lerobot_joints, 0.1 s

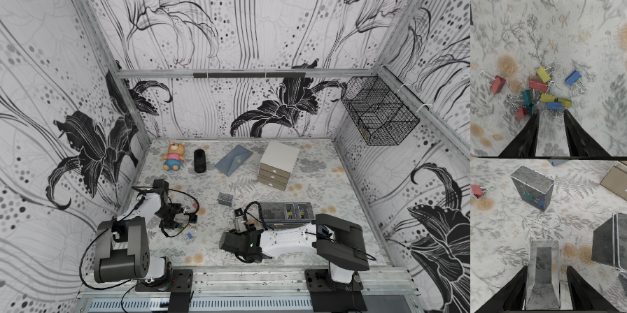R joints 77 106 56 -20 38 54, 183 28 46, 67 13 -73, 25 -97 6, 56. L joints 7 83 41 -49 17 107, 211 287 47, 4 -25 -97, -98 17 -8, 36. Camera -123 51 882, 64 0 -76, -1 -100 0
{"right_j1.pos": 76.6, "right_j2.pos": 105.6, "right_j3.pos": 56.3, "right_j4.pos": -20.1, "right_j5.pos": 38.1, "right_j6.pos": 54.4, "right_grip.pos": 61, "left_j1.pos": 7.1, "left_j2.pos": 82.5, "left_j3.pos": 41.1, "left_j4.pos": -49.3, "left_j5.pos": 16.8, "left_j6.pos": 107.0, "left_grip.pos": 39}

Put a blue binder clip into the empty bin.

{"right_j1.pos": 76.0, "right_j2.pos": 98.2, "right_j3.pos": 71.1, "right_j4.pos": -52.3, "right_j5.pos": 28.5, "right_j6.pos": 60.5, "right_grip.pos": 60, "left_j1.pos": 7.2, "left_j2.pos": 81.9, "left_j3.pos": 40.1, "left_j4.pos": -49.1, "left_j5.pos": 15.9, "left_j6.pos": 107.8, "left_grip.pos": 39}
